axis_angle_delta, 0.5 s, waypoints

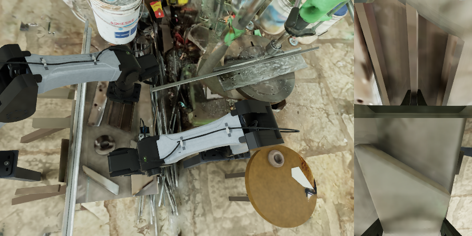R -39 -79 18, 0 -2 -100, -4 -100 2, 76. L 196 -24 26, 0 0 -100, -19 -98 0, 9. Camera -113 -1 747, 30 -27 -91, -10 -96 25

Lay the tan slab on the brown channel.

right position: 0.0 0.0 0.0; rotation: 0.96 -0.02 0.28 0.1; gripper: 3.4
left position: -0.8 1.7 -2.7; rotation: 0.73 0.69 0.02 0.6; gripper: 0.0
